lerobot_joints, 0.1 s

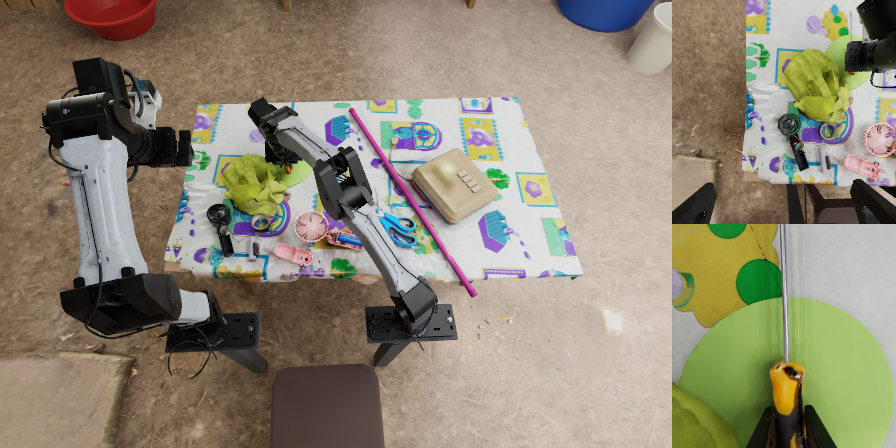R joints 35 155 141 -61 13 33, 493 65 13, 33 -4 -94, -1 -100 4, 22. L joints 12 76 97 -83 6 11, 278 270 312, 47 -1 -88, -1 -100 1, 95. Camera -190 -35 885, 47 -3 -88, -5 -100 1
{"right_j1.pos": 35.0, "right_j2.pos": 154.8, "right_j3.pos": 141.4, "right_j4.pos": -61.5, "right_j5.pos": 12.7, "right_j6.pos": 32.7, "right_grip.pos": 24, "left_j1.pos": 12.3, "left_j2.pos": 76.5, "left_j3.pos": 96.5, "left_j4.pos": -82.7, "left_j5.pos": 6.4, "left_j6.pos": 10.6, "left_grip.pos": 100}

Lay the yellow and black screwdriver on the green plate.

{"right_j1.pos": 35.6, "right_j2.pos": 155.4, "right_j3.pos": 142.9, "right_j4.pos": -61.8, "right_j5.pos": 11.6, "right_j6.pos": 33.7, "right_grip.pos": 36, "left_j1.pos": 12.3, "left_j2.pos": 76.5, "left_j3.pos": 96.5, "left_j4.pos": -82.7, "left_j5.pos": 6.4, "left_j6.pos": 10.6, "left_grip.pos": 100}
